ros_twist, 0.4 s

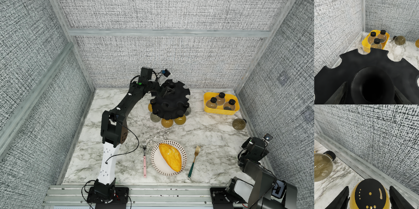R 236 -499 97, 56 -72 -41, -79 -61 0, 60. L 523 -14 254, 32 -87 -38, -94 -35 1, 60. Camera -126 66 888, 63 0 -77, 0 -100 0

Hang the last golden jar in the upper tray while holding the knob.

right_twist: {linear: {x: 0.000, y: 0.000, z: 0.000}, angular: {x: 0.00, y: 0.01, z: -0.02}}
right_gripper: {position: 0.042}
left_twist: {linear: {x: 0.000, y: 0.000, z: -0.001}, angular: {x: 0.01, y: -0.01, z: 0.00}}
left_gripper: {position: 0.042}
